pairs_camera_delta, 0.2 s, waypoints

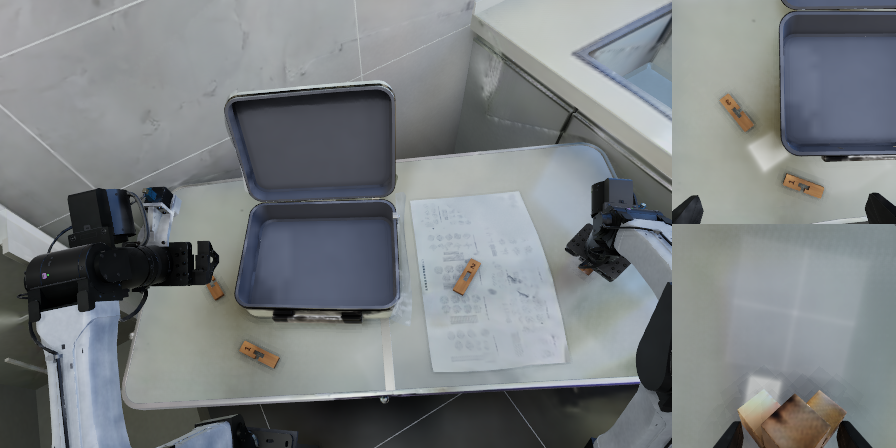R 550 78 838, 40 31 86, 61 61 -50, 55. L -253 61 670, 16 2 99, 99 -3 -16, 95. Camera 874, -14 -50 -85

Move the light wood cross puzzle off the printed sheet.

R: position x=+0 y=-4 z=+14 rotation rx=+2.0 ry=-0.7 rz=-1.7 grip=-18
